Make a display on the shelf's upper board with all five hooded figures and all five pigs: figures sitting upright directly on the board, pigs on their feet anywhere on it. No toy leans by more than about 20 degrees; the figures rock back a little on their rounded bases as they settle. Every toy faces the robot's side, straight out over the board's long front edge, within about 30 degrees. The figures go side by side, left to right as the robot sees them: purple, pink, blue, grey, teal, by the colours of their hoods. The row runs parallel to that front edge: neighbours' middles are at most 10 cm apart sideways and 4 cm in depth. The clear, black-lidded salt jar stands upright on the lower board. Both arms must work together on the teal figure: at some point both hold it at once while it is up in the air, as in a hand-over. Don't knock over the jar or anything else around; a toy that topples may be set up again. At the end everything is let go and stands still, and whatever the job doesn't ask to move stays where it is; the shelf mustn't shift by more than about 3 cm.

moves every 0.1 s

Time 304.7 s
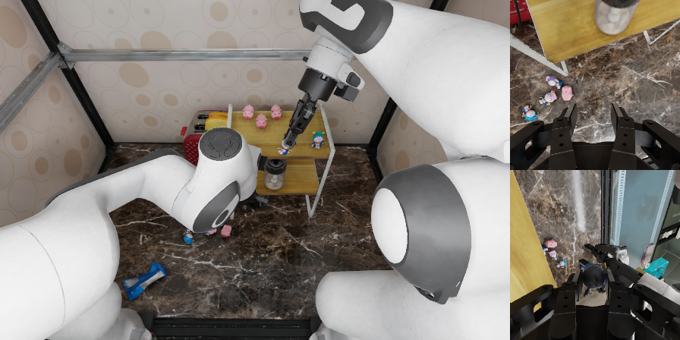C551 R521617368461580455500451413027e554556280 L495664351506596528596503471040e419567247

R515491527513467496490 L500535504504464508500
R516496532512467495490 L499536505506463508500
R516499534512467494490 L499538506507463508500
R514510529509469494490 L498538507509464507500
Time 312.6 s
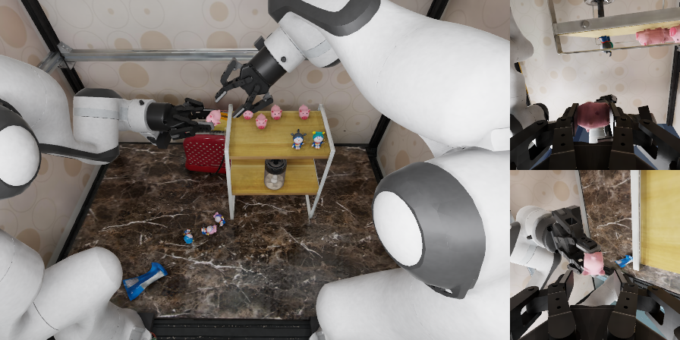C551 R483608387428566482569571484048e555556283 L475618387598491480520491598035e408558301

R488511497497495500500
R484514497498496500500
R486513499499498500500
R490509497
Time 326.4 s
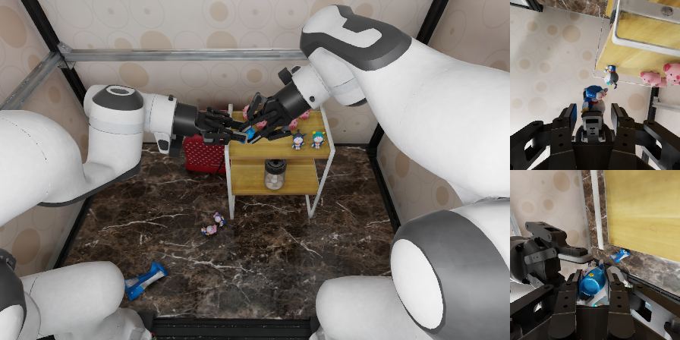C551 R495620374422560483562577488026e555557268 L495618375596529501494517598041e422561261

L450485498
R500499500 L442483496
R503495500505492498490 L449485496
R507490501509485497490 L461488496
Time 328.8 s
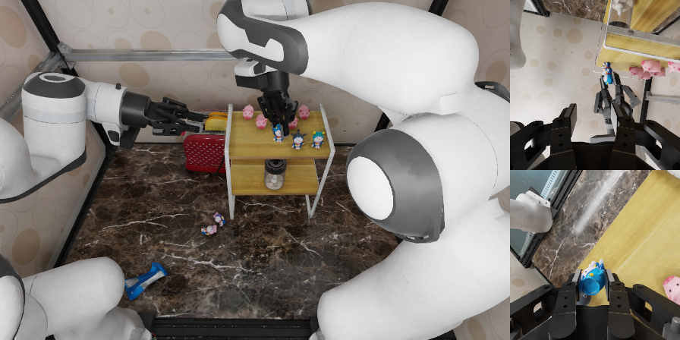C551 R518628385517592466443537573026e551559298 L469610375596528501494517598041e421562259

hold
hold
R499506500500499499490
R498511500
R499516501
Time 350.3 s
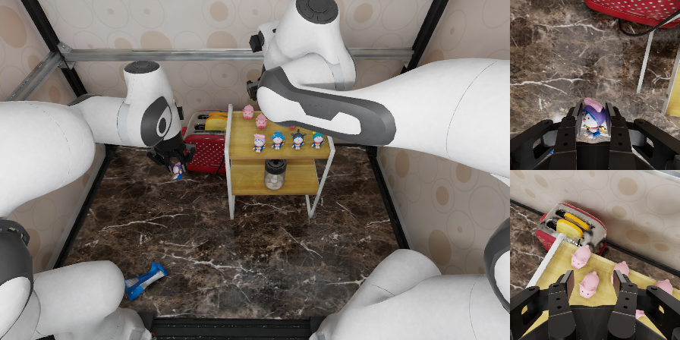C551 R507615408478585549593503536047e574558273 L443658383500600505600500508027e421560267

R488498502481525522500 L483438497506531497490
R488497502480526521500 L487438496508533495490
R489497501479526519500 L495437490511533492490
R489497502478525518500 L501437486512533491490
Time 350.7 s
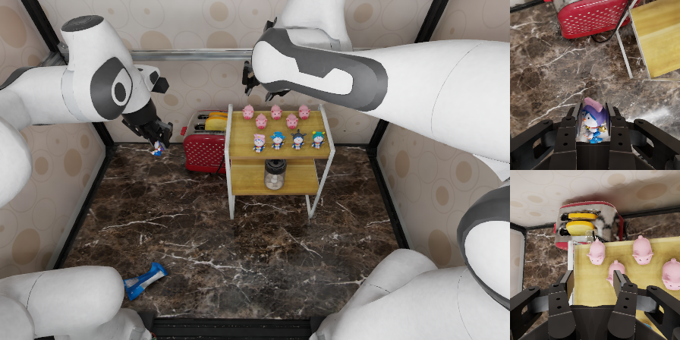C551 R503614408468588535594535499047e571557277 L438635382510598515594496466027e417563254

R489497502476525517500 L505445485511527492490
R489497502475525517500 L506453486509521494490
R489497502474525515500 L509481494507515496490
R488497501474525513500 L510502499505511497490
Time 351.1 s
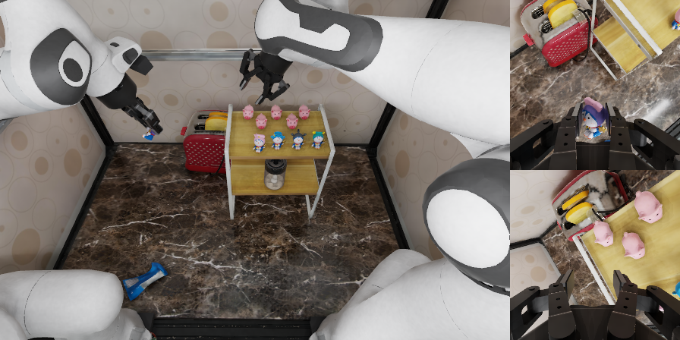C551 R498613407453587515569547445047e565557284 L441617377525594523576495435027e409567244

R489498501472524511500 L506512502503505498490
R488497501470523510500 L503503502
R488497501469521509500 L501496500
R488497501468521507500 L502498499
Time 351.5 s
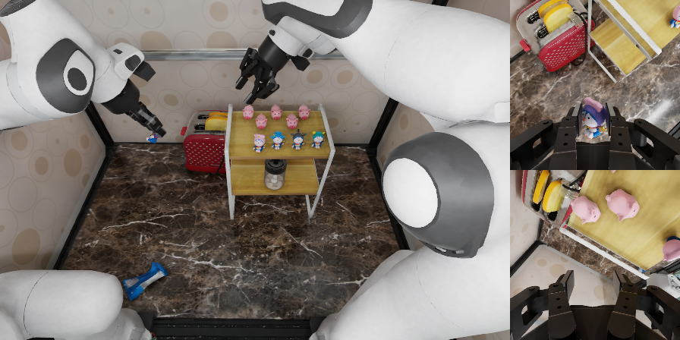C551 R492612406441581495538522410047e559558293 L441619378527593524575496434027e408567243

R487498500467520504500
R487498500466518503500
R481498498465517501500
R478498495464516499500
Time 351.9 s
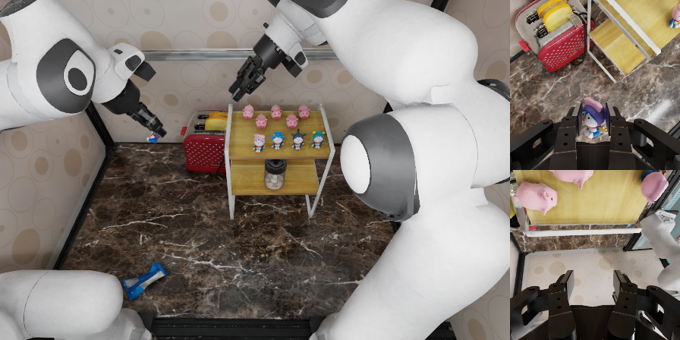C551 R485611404433569473512474404047e551561305 L442619378527593524575496434027e408567243

R469498490464513495500
R464498488463512494500
R454500484463510491500
R448501480463508489500
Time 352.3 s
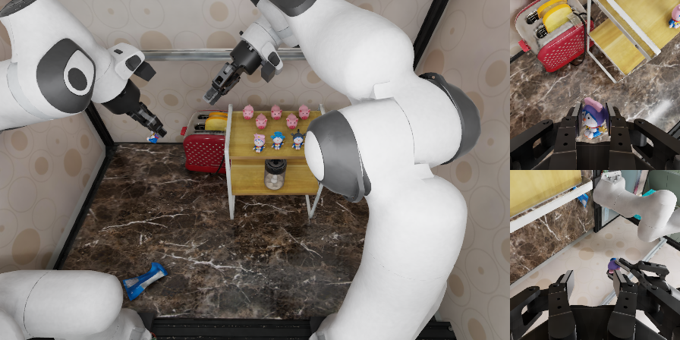C551 R468611397432553450493427432047e542567315 L442619378527593524575496433027e408567243

R447504475465505486500
R448507472466504485500
R464510477473503487500
R477509482480501490500
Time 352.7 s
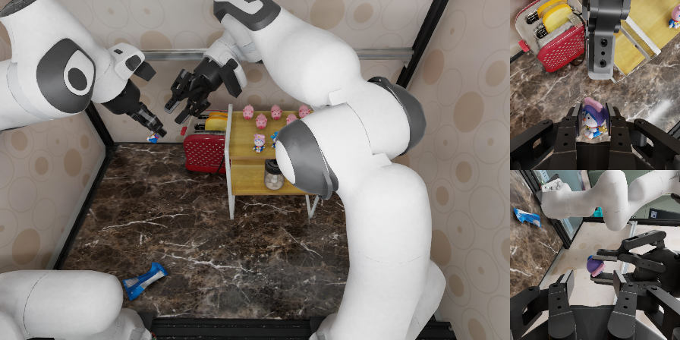C551 R450613387437539433478408468047e534573322 L442619378527593524574496433027e408567243

R493504494490501494500
R499501500497500498500
R501501504
R501502502
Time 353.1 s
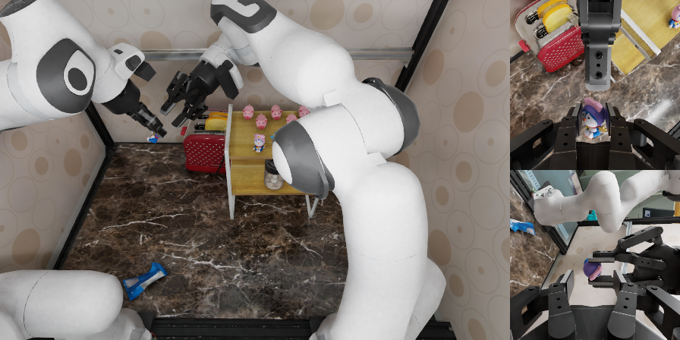C551 R448614384439536430474407475047e533574323 L442619378527593524574496433027e408567243

R500503502
R501503502
R501503502
R501502502
R500502502
R500502502
R500502502
R501501502
R501501502
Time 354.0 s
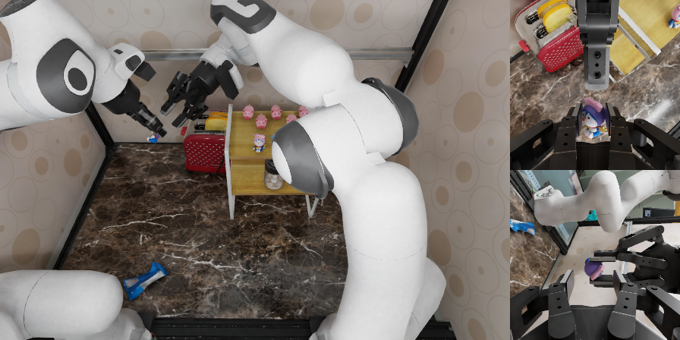C551 R448614385439536430474407476047e533574323 L442619378527593524574496433027e408567243

hold
hold
hold
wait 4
R494503492499501498500
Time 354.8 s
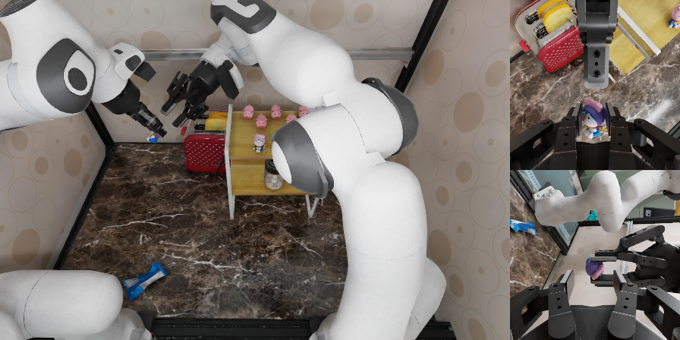C551 R448615385439536430473407476047e533574323 L442619378527593524574496433027e408567243

R487506485497501496500
R484508481498500497500
R487507484
R493505490
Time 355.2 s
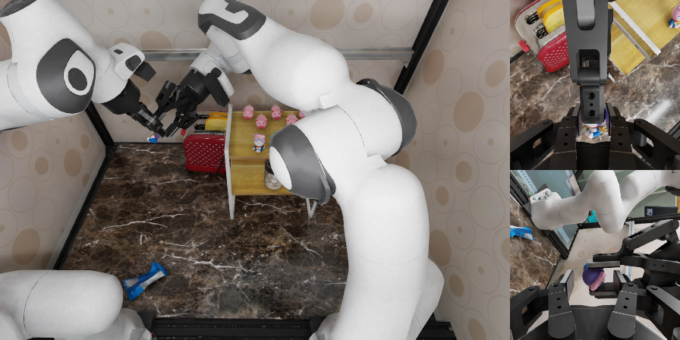C551 R442617379440536429470407478047e531573321 L442619378527593524574496433027e408567243

R495504490
R496503494
R499501497
hold
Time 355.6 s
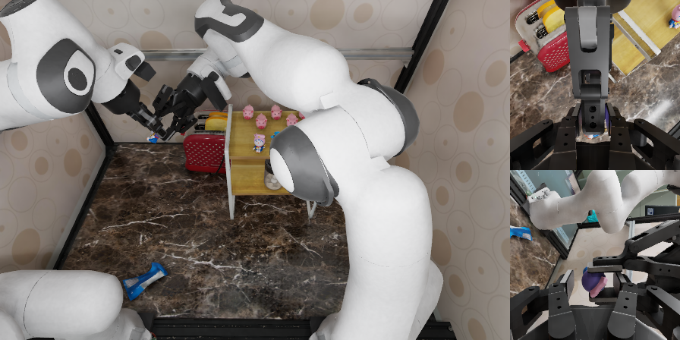C551 R441618377440536429470407478047e531572319 L442619378527593524574496433027e408567243

hold
hold
hold
R500500499500500500460
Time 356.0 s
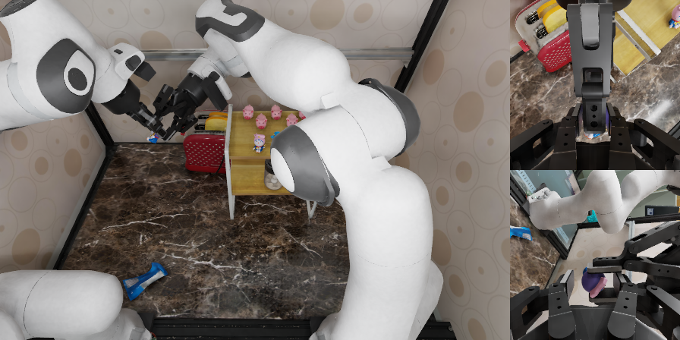C551 R441618377440536429470407478047e532572319 L442619378527593524574496433027e408567243

R500500500500501500460
R500500500500501500460
R500500500500500500466
R500500500500500500473
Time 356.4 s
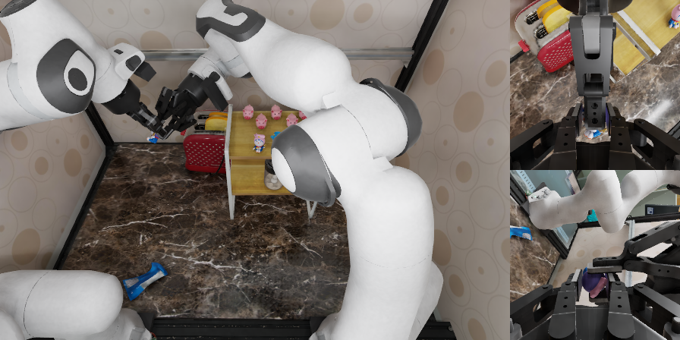C551 R441618377439536429470407479027e532572319 L442619378527593524574496433027e408567243

R499500500500500500473
R499500500500500500473
hold
L500500500500500500514
L500500500500500500513
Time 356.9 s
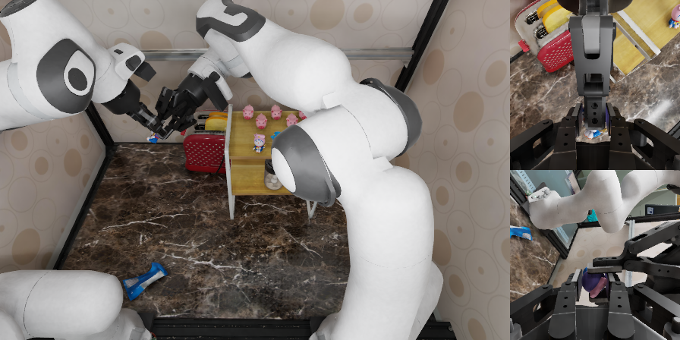C551 R441618377439536429470407479027e532572319 L442619378527593524574496433030e408567243

L500500500500500500513
L500500500500500500507
L495485496
L491471492
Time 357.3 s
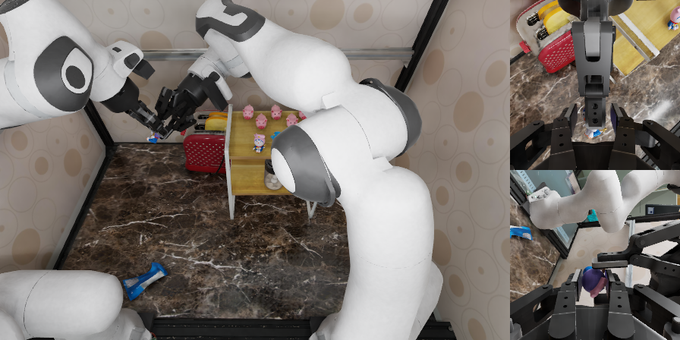C551 R441618377439536429469407478027e532572319 L442618378528593525574495433040e408567243

R500499500 L485451485495500505500
L482444482490499510500
R514494495498494495490 L485450487491500509500
R527488490497488490490 L489462492494501506500
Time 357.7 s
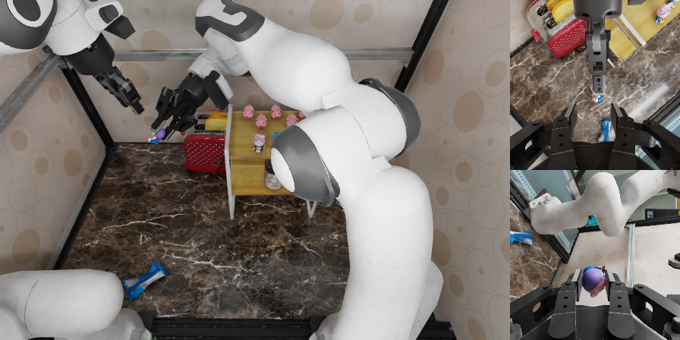C551 R444617375445537425467408479027e531573320 L435595372518597516575497434040e409566247

R547483483494477484490 L494486494497501503500
R557484479491471481490 L497495496
R562487478488465483490
R560487482488465487490
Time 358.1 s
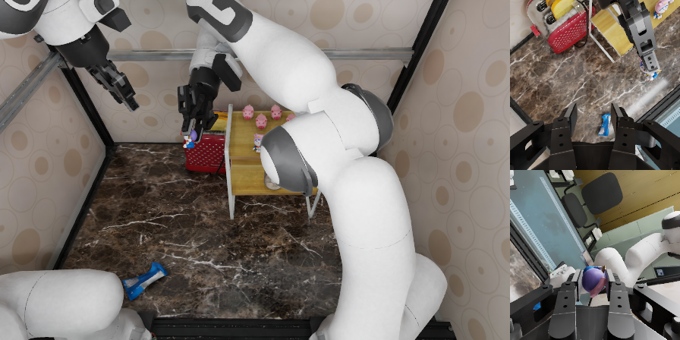C551 R464611366484534408456414476027e529581329 L434593370517598514574497433040e409565248

R564486485488463494490
R565487489489464501490
R559493498493469509490
R551498505497474516490
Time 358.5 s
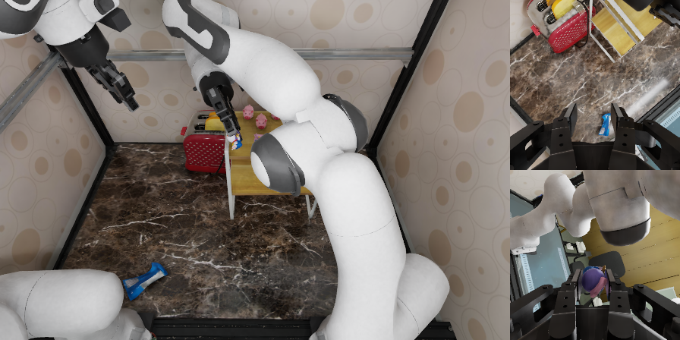C551 R489606360532519407471409471027e524591336 L434593371516598514574497433040e409565248

R535504519504480522490
R524508528508484525490
R506517536514487529490
R496520537518488531490
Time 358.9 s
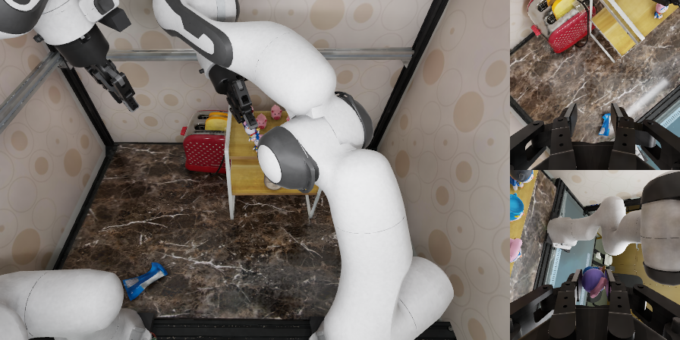C551 R499610370542544420513410458027e527588335 L434593371516598514575497433040e409565248

R488523533523490530490
R489522526523492527490e535451462
R492529520521494523490e537453457
R493532516520496519490
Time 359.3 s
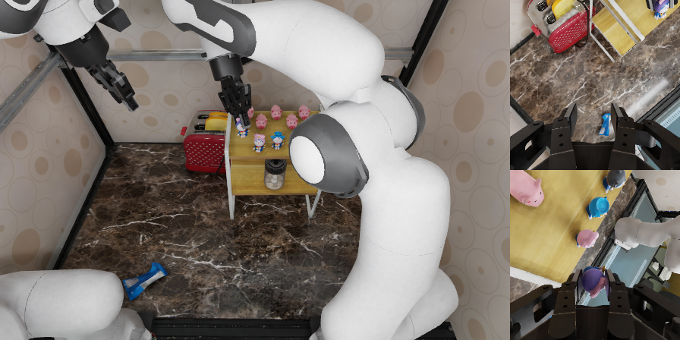C551 R493621384523584450552446434027e538571321 L434593370516598514575497433040e409565248

R497528508515497513490
R497522502511498509490
R500511499505499504490
R501504501
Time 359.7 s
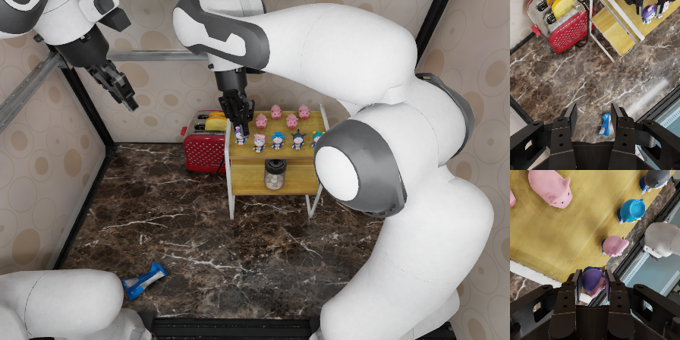C551 R492628386514592462559462429027e544564310 L434593370516598514575497433040e409565248

hold
hold
hold
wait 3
R499507499502500500490
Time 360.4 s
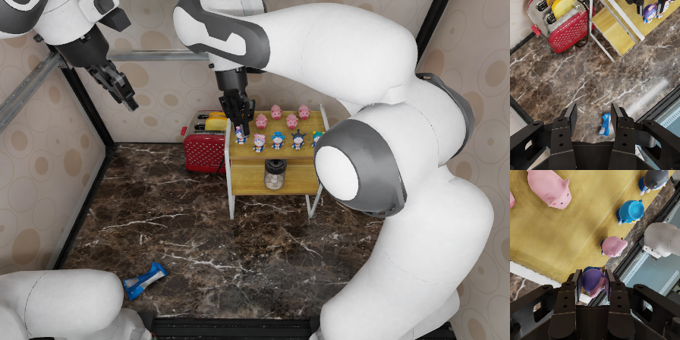C551 R492628386514592462559462429027e544564310 L434593370516598514575497433040e409565248

R499515498505500499490
R499518498504500498490
R500514498
R500506501
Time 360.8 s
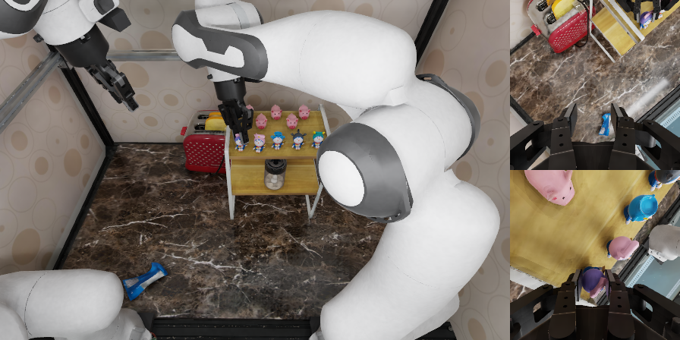C551 R491633385516592465559463428027e544563308 L434593370516598514575497433040e409565248

R501503502
R501502501
R500502501
R500502501
R500502501
R500502501
R500502501
R501502501
R501502501
R500502501
R500502501
R500502501
R500501501501499500514
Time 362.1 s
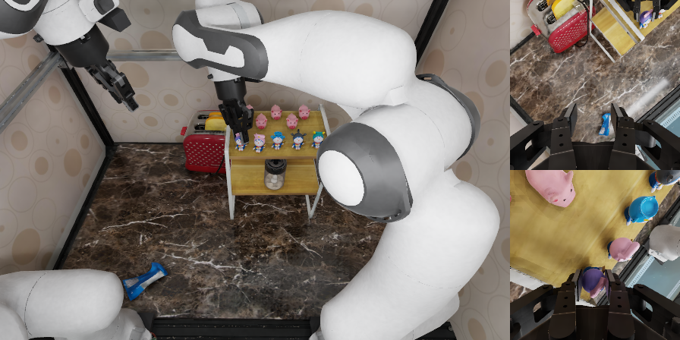C551 R492633385516593466558463428027e544563308 L434593370516598514575497433040e409565248

R500500501501499500513
R501500500501500500513
R501499498500500500506
R501497499
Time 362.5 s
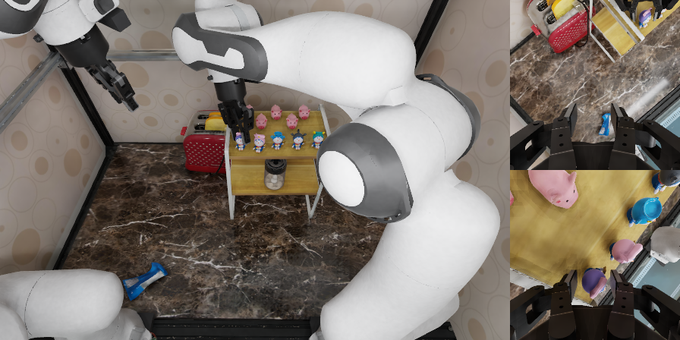C551 R492634386516593467559464428040e544563308 L434593370516598514575497433040e409565248

R501497499
R498484503
R496472507
R502463510498502501500
R510466511497503503500
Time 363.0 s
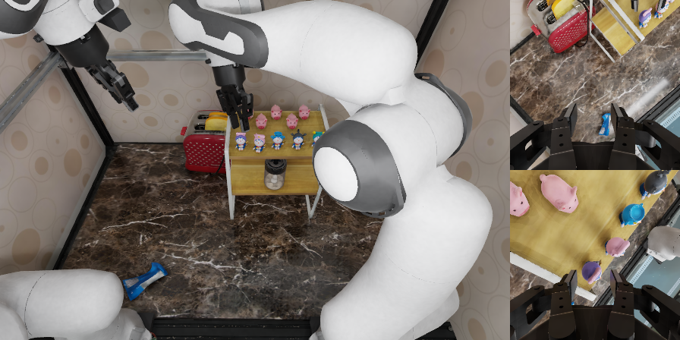C551 R492624389514593466558464427040e544564310 L434593370516598514575497433040e409565248

R530475517497504504500
R545480521497503504500
R556491521499500501500
R556497520501497498500
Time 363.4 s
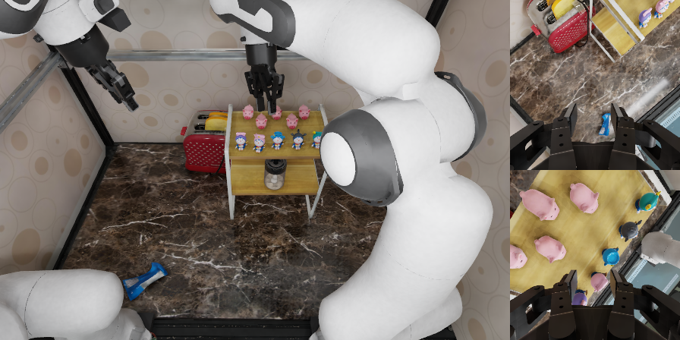C551 R512618398511593464557465426040e548564313 L434593370516598514575497433040e409565248

R554502519502496496500
R552502519501498497500
R544501516
R533501512500499499500
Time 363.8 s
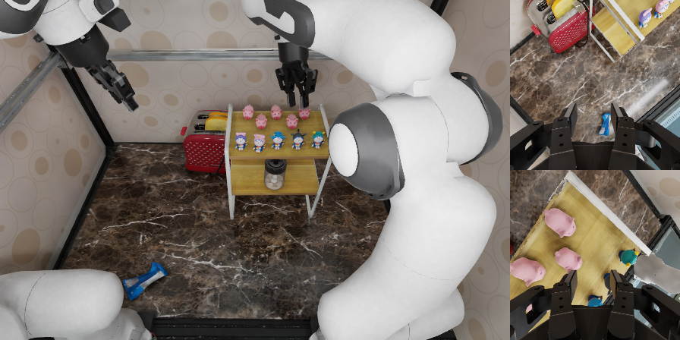C551 R532620405515593466558464427040e551564314 L434593370516598514575497433040e409565248

R513499505
R502498500
R498497498
R499497498
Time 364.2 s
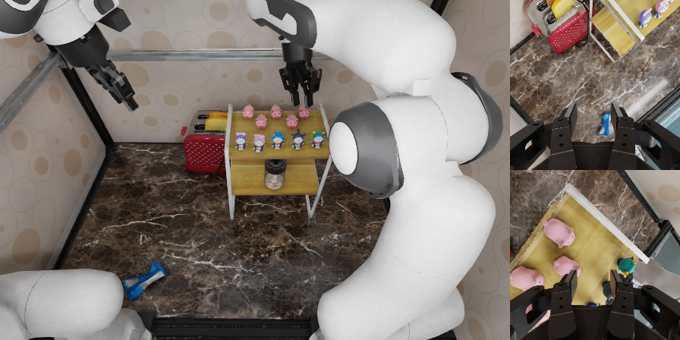C551 R534620406516593466558463428040e551565314 L434593370516598514575497433040e409565248

R500497499
R500497499
R500497498
R500498498
R500498498
R500498499
R500498499
hold
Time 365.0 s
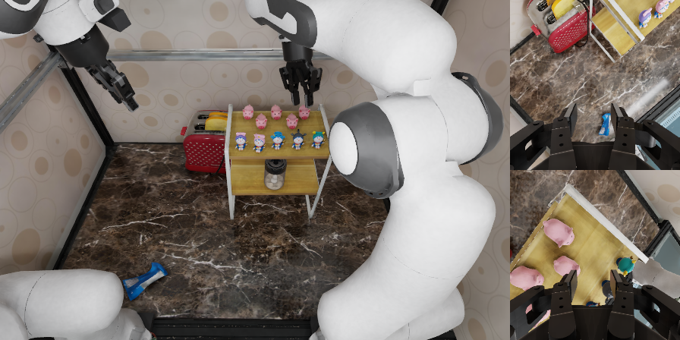C551 R534620406516593466558463428040e551565314 L434593370516598514575497433040e409565248

hold
hold
hold
hold
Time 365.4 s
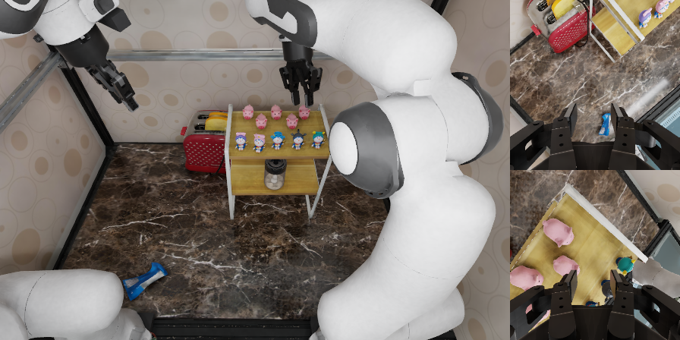C551 R534620406516593466558463428040e551565314 L434593370516598514575497433040e409565248

hold
hold
hold
hold
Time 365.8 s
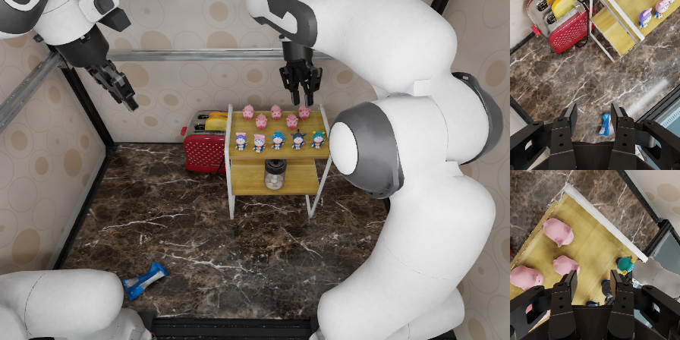C551 R534620406516593466558463428040e551565314 L434593370516598514575497433040e409565248

hold
hold
hold
hold
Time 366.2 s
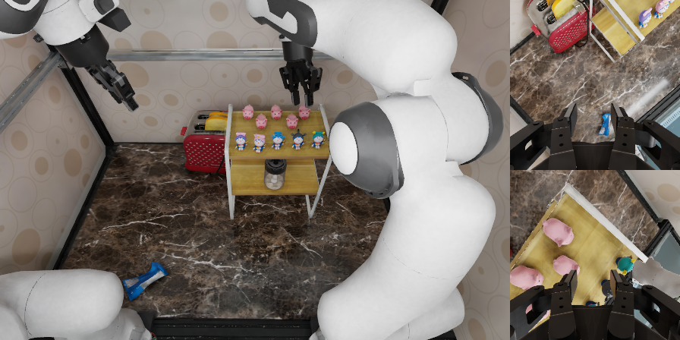C551 R534620406516593466558463428040e551565314 L434593370516598514575497433040e409565248

done
